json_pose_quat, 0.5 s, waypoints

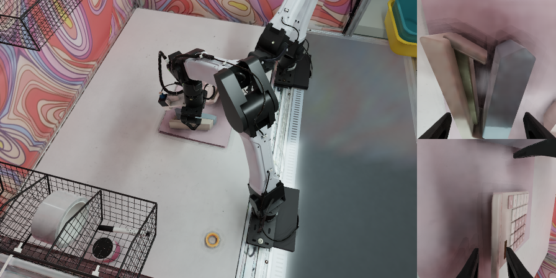R 210 -89 57, 68 13 -72, 73 -8 67, 32. L 277 54 53, -2 0 -100, 8 -100 -1, 81. Camera 101 560 810, 13 -49 -86, -97 -25 0
{"right": {"position": [0.210, -0.089, 0.057], "rotation": [0.203, 0.666, 0.646, 0.312], "gripper": 0.032}, "left": {"position": [0.277, 0.054, 0.053], "rotation": [0.003, -0.999, -0.042, 0.009], "gripper": 0.081}}

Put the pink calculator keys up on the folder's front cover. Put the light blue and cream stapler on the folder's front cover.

{"right": {"position": [0.179, -0.094, 0.122], "rotation": [0.207, 0.671, 0.636, 0.319]}, "left": {"position": [0.277, 0.055, 0.128], "rotation": [0.003, -0.999, -0.044, 0.009], "gripper": 0.082}}
